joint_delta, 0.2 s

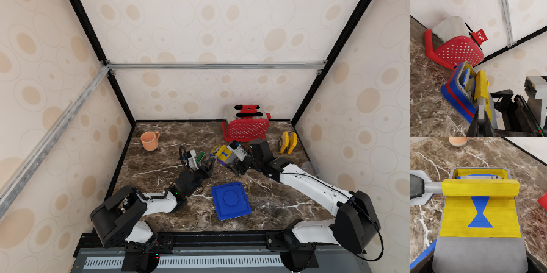R joints 32 77 53 -17 -16 -14, 309 -65 183, 47 61 -63, 79 -62 0, 76. L joints -46 83 24 59 -8 -60, 296 26 209, 78 -62 0, -31 -39 87, 5. Camera -121 66 879, 64 -1 -77, -1 -100 0

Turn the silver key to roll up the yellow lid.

R498500499500501498489 L476502504501473915495
